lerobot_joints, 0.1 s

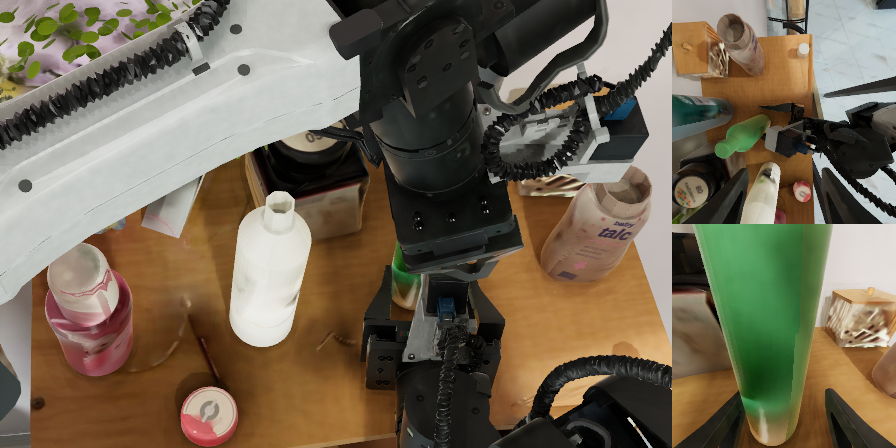R joints 48 139 50 81 33 1, 401 -4 30, 96 25 -12, 26 -96 6, 64. L joints -40 120 127 -77 8 25, 342 -12 221, 16 -32 -93, -91 -41 -2, 61. Camera -9 13 759, 51 9 -85, 29 -95 8
{"right_j1.pos": 47.5, "right_j2.pos": 138.9, "right_j3.pos": 49.6, "right_j4.pos": 80.7, "right_j5.pos": 32.7, "right_j6.pos": 1.2, "right_grip.pos": 68, "left_j1.pos": -40.3, "left_j2.pos": 120.0, "left_j3.pos": 126.7, "left_j4.pos": -77.1, "left_j5.pos": 8.2, "left_j6.pos": 24.5, "left_grip.pos": 64}

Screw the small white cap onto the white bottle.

{"right_j1.pos": 51.1, "right_j2.pos": 132.7, "right_j3.pos": 43.2, "right_j4.pos": 85.2, "right_j5.pos": 35.7, "right_j6.pos": 2.7, "right_grip.pos": 69, "left_j1.pos": -46.0, "left_j2.pos": 126.7, "left_j3.pos": 130.0, "left_j4.pos": -61.3, "left_j5.pos": 5.4, "left_j6.pos": 9.5, "left_grip.pos": 65}
